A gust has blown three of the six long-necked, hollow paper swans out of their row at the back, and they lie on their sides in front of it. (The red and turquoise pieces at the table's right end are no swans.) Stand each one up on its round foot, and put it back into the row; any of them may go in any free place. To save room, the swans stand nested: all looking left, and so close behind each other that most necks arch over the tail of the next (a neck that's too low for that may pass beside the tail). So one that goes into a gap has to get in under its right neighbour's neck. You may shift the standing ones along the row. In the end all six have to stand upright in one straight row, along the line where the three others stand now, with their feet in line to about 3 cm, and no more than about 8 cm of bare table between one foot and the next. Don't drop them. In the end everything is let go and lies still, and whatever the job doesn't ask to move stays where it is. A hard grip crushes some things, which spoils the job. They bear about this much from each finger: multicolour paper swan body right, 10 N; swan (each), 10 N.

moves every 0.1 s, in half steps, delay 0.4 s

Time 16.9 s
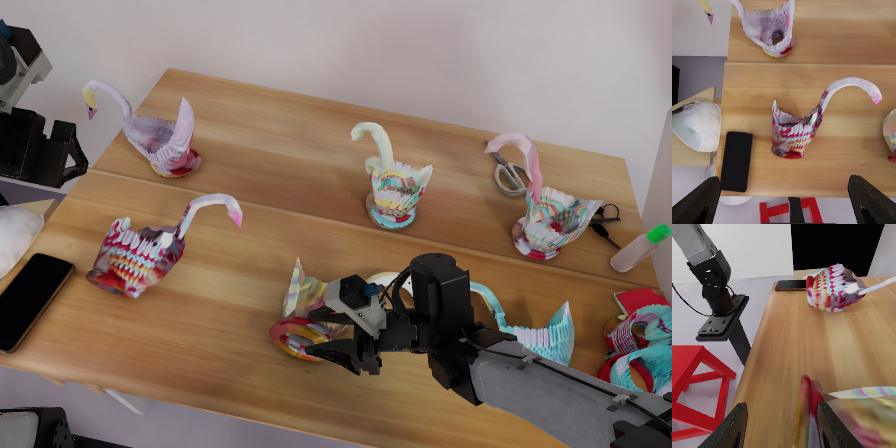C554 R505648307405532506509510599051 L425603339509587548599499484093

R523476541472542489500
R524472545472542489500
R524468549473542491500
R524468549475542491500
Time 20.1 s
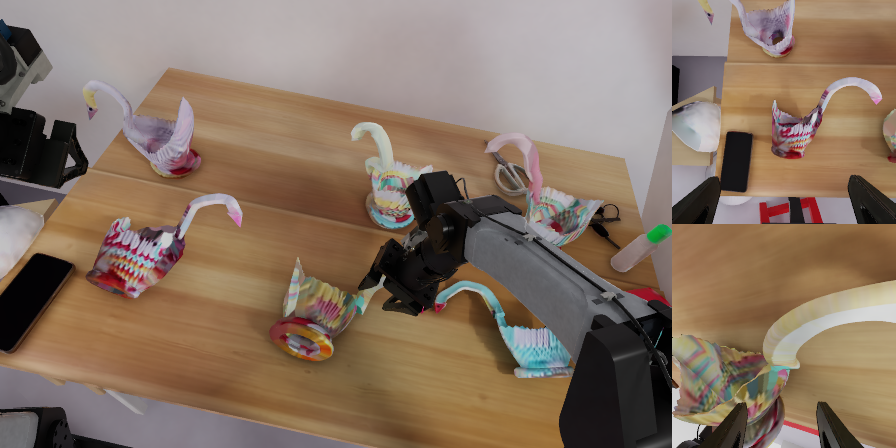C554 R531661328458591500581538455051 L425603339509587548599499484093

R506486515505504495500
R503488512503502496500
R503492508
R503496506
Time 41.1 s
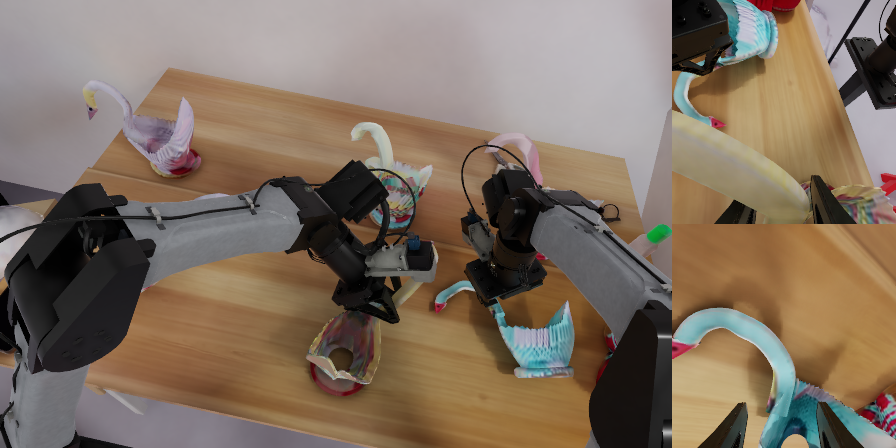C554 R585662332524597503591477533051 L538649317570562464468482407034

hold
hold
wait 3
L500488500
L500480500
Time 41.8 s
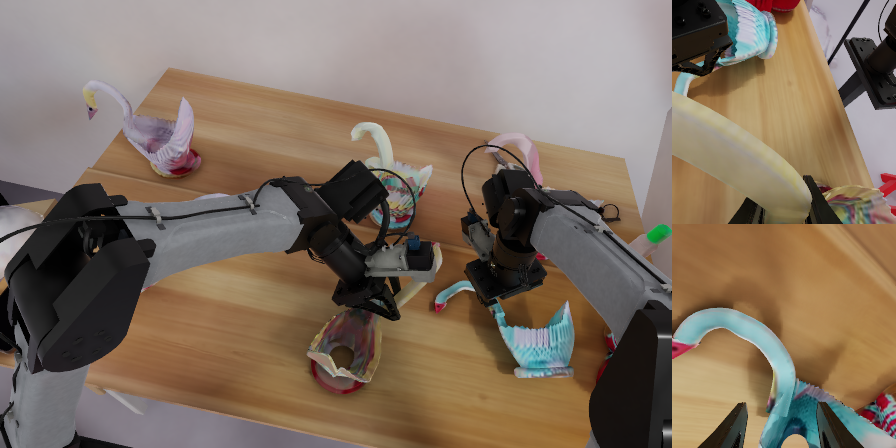C554 R585662332524597503591477533051 L538649317570561464467482407028

L500470504500498500500
L501458510502496498500
L506452503503498496500
L513448494505504495500
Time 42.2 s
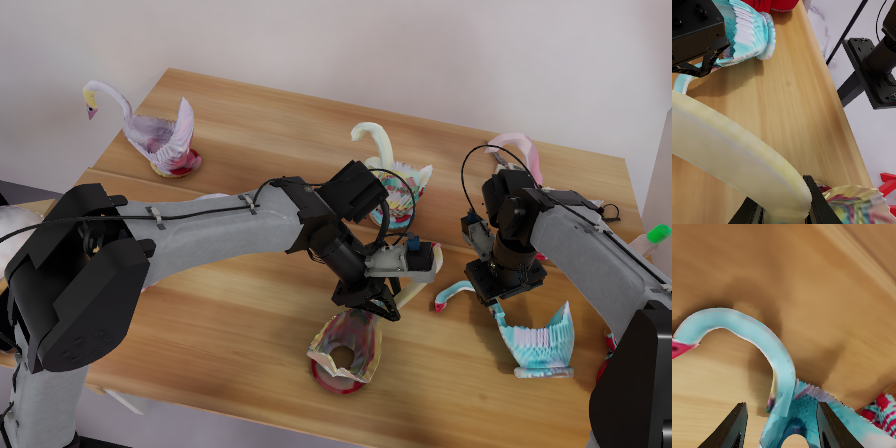C554 R585662332524597503591477533051 L538649316570561463467482408028

L514448496505504495500
L512450501507502493500
L502462516505494493500
L492466529503486496500
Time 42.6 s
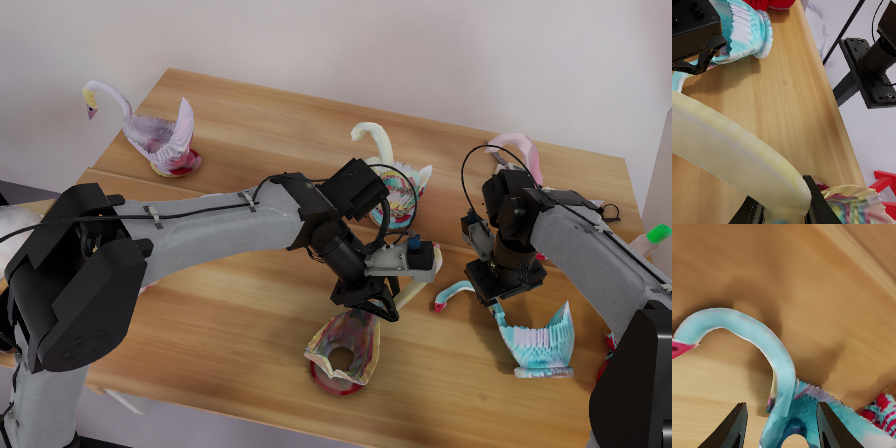C554 R585662332524597503591477533051 L537647316568562461467479408028

L478466551503474496500
L464468569503464496500
L450470585502454500500
L449470589502450502500
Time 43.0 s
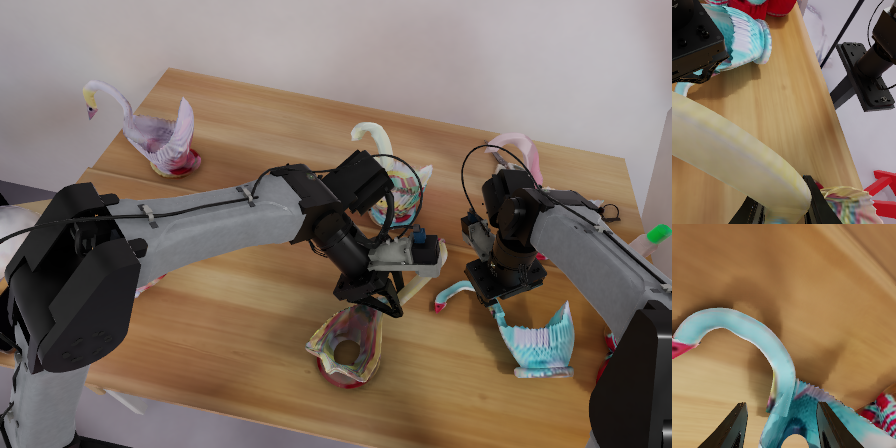C554 R585662332524597503591477533051 L538644316568562461466480408028

L462472565500460502500
L460474565500460502500
L457476572500456500500
L461474563502462500500
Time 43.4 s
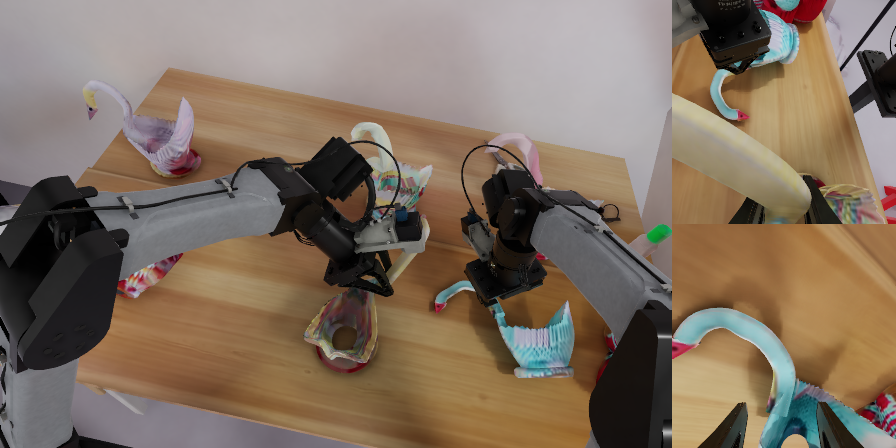C554 R585662332524597503591477533051 L534643326575560473479482404028

L456474570502458502500
L455472574502456500500
L461472563502460500500
L456472570502458500500
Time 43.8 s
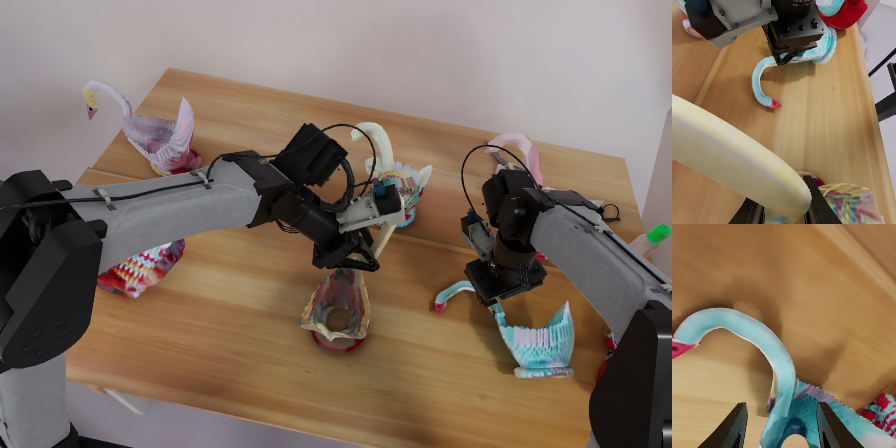C554 R585662332524597503591477533051 L529643336578561486497481402028

L453472574502454500500
L458472564502460500500
L452472570502456500500
L451472577504454500500
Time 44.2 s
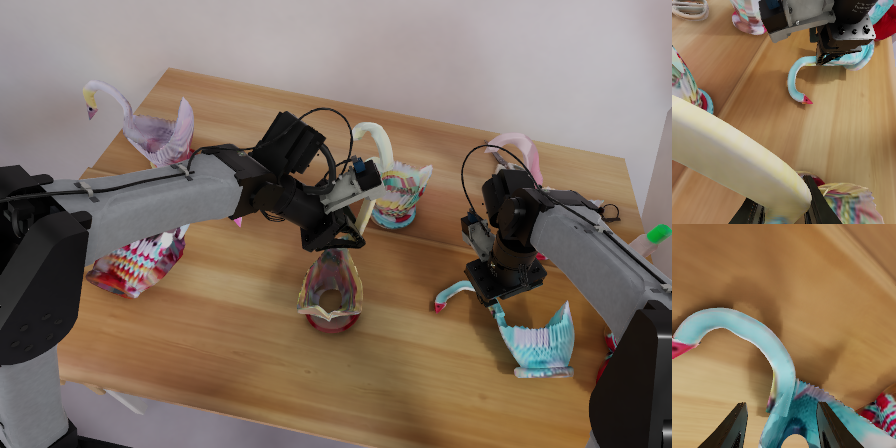C554 R585662332524597503591477533051 L524643345579561499514481403028

L458470564504460500500
L452472570502456500500
L449470577504452500500
L456470566504460500500
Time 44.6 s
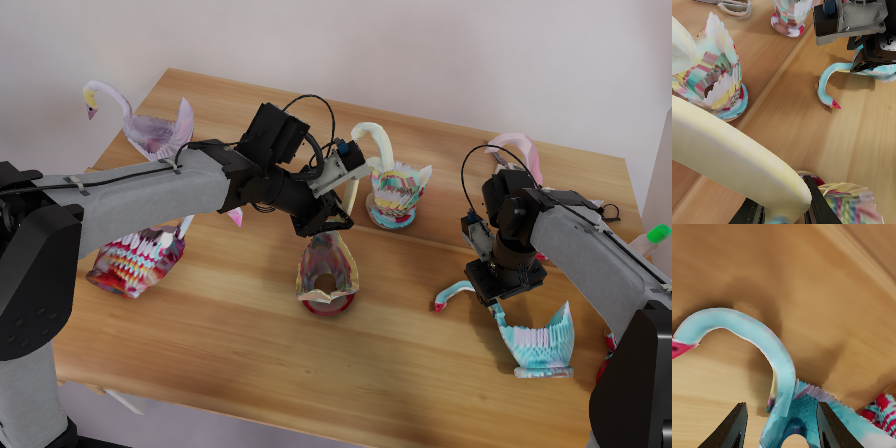C554 R585662332524597503591477533051 L519643355578561512530481407028

L451472575504456500500
L450472583504452498500
L459470574506458497500
L454474580504454500500
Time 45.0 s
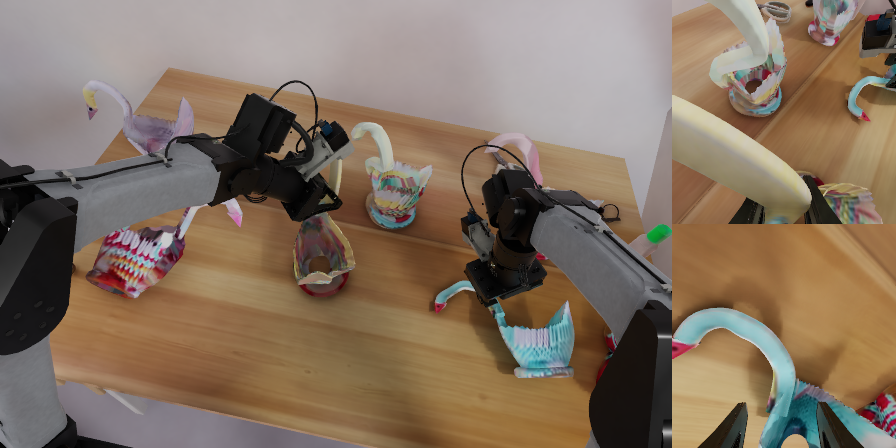C554 R585662332524597503591477533051 L514643363575562524544481412028

L453474590504450500500
L460474582506458497500
L454478584506456497500
L450480587504452498500
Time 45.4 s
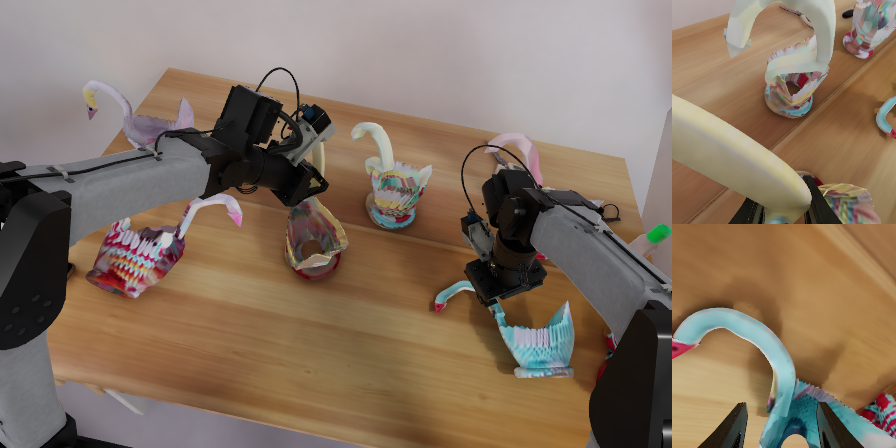C554 R585662332524597503591477533051 L508643372569562537560481422028

L451478593506450497500
L449476591506450497500
L452474583506454499500
L455474574506458499500
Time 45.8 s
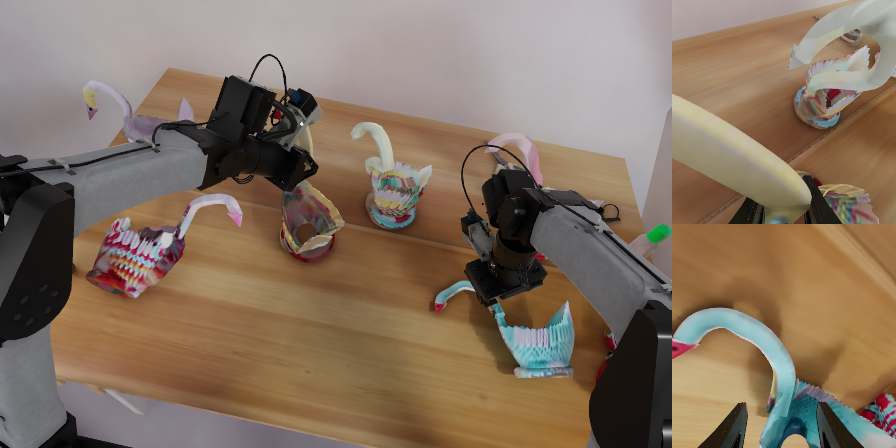C554 R585662332524597503591477533051 L503642380563562547570481431028

L463476557506468499500
L466480549504470500500
L467482546504472500500
L471480540504476500500
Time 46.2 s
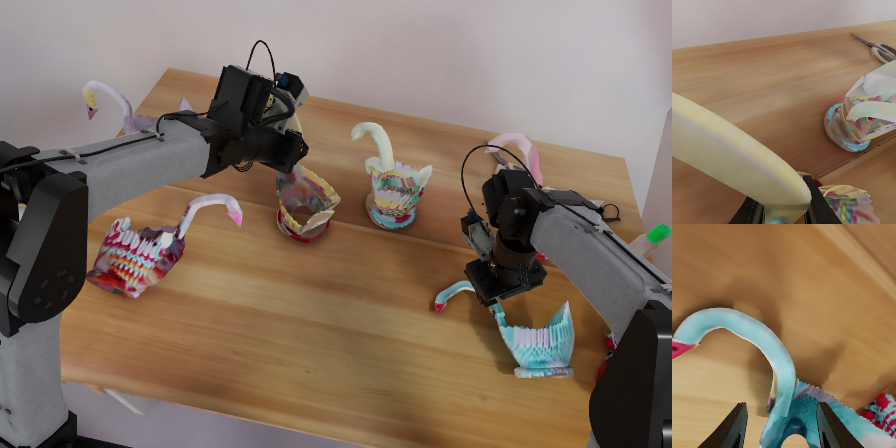C554 R585662332524597503591477533051 L498642392552562559582482446028

L477480527504482500500
L484478516504488500500
L489478509504492500500
L493478505504494500500
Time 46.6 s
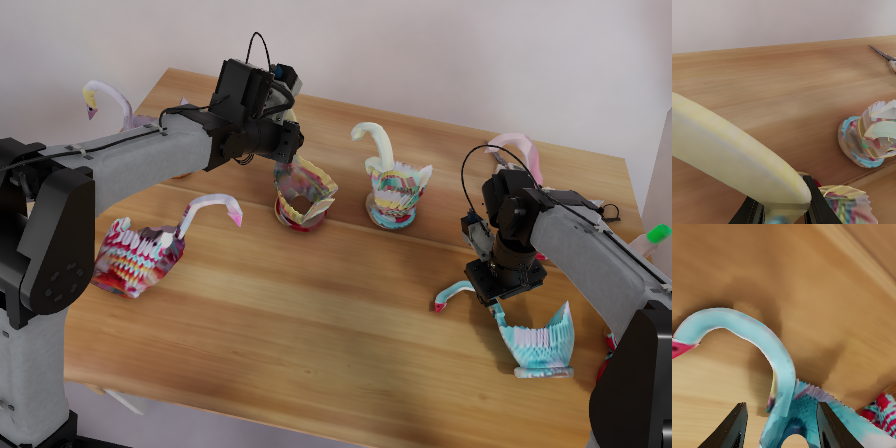C554 R585662332524597503591477533051 L496642396547562563586482453028

L492478503504496500500
L489478507504492500500
L485478512504490500500
L485478512504490500500
L487478512504490500500
L487478512504490500500
L487478512504490500500
L487478512504490500500
L487478512504490500500
L487478512504492500500
L491476509504494498500
L493478509506496497500
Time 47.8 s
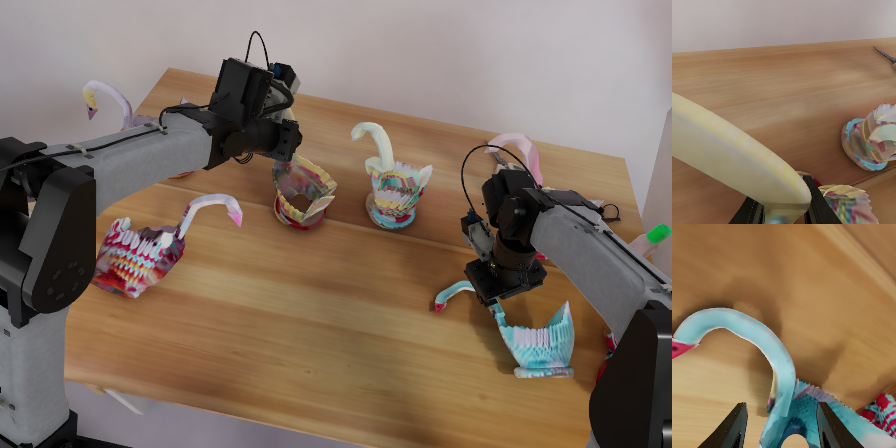C554 R585662332524597503591477533051 L495642397546562563587482454028

L495482507504496498500
L497484504
L498484502
L500486500
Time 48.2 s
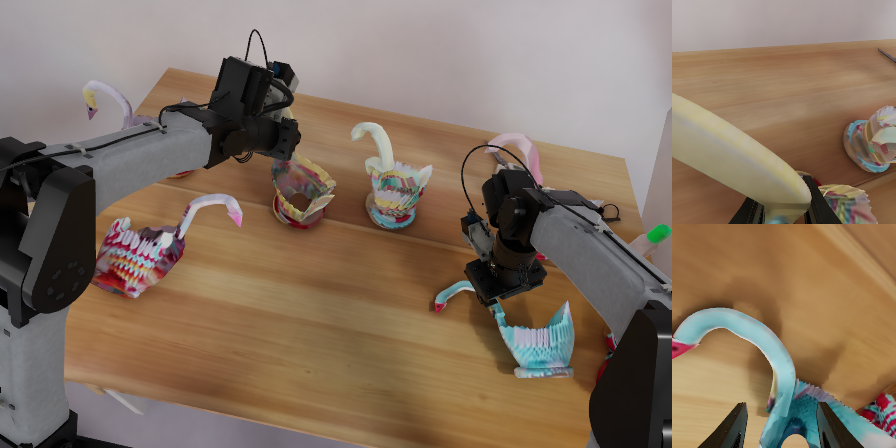C554 R585662332524597503591477533051 L494642397545563564588482456028

L500488500
L500488500
L500490500
L500490500
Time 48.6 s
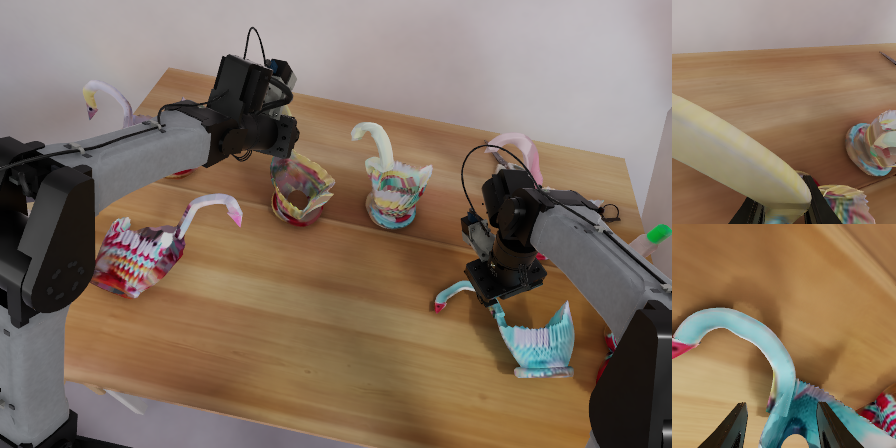C554 R585662332524597503591477533051 L494641398544562565589482458028

L502494500
hold
hold
hold
L500498502498498498500
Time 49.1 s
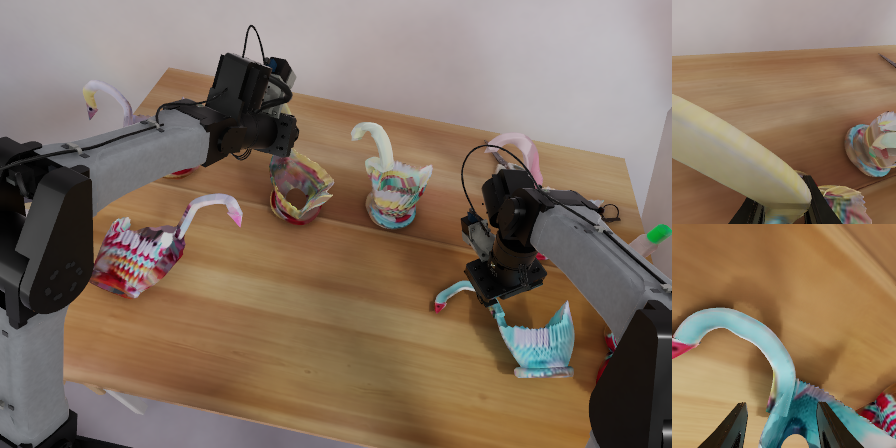C554 R585662332524597503591477533051 L493640398544562565589482458028

L499496506496494497500
L498498514489486493500
L494508519481480490500
L497524529474474489500
L498550534470470488500
